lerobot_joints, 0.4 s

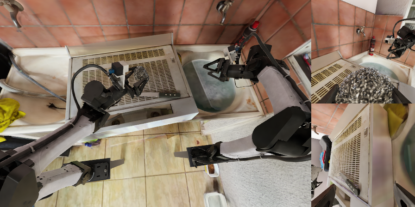R joints -21 95 79 -51 -56 2, 384 -312 231, 51 69 -52, 6 -63 -78, 84. L joints -32 86 44 44 22 -8, 350 13 289, 58 -81 5, -81 -57 11, 70. Camera 47 9 722, 36 -9 -93, -12 -99 5
{"right_j1.pos": -21.5, "right_j2.pos": 94.9, "right_j3.pos": 78.6, "right_j4.pos": -51.5, "right_j5.pos": -55.5, "right_j6.pos": 2.0, "right_grip.pos": 91, "left_j1.pos": -32.3, "left_j2.pos": 86.2, "left_j3.pos": 44.1, "left_j4.pos": 44.3, "left_j5.pos": 22.4, "left_j6.pos": -7.6, "left_grip.pos": 77}

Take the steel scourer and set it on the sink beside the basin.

{"right_j1.pos": -5.5, "right_j2.pos": 91.4, "right_j3.pos": 78.1, "right_j4.pos": -41.3, "right_j5.pos": -65.8, "right_j6.pos": 39.4, "right_grip.pos": 92, "left_j1.pos": -36.7, "left_j2.pos": 107.2, "left_j3.pos": 54.0, "left_j4.pos": 70.9, "left_j5.pos": 30.7, "left_j6.pos": -11.2, "left_grip.pos": 73}
